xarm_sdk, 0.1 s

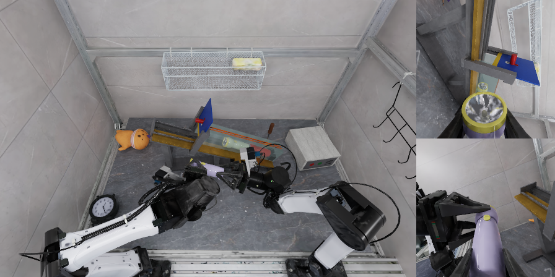R 256 31 270, 14 96 22, 93 -5 -36, 35. L 261 116 288, 93 1 -36, 35 -25 90, 45. Camera -114 72 896, 63 0 -77, -1 -100 0
right.set_servo_cartesian([256.4, 30.9, 270.4, -58.2, -64.7, -37.8])
right.set_gripper_position(317)
left.set_servo_cartesian([260.8, 116.1, 288.3, 111.7, -13.4, 85.1])
left.set_gripper_position(405)

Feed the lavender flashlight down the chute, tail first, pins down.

right.set_servo_cartesian([256.1, 31.1, 270.2, -58.2, -64.9, -37.7])
right.set_gripper_position(0)
left.set_servo_cartesian([260.8, 116.0, 288.8, 111.6, -13.4, 85.1])
left.set_gripper_position(756)
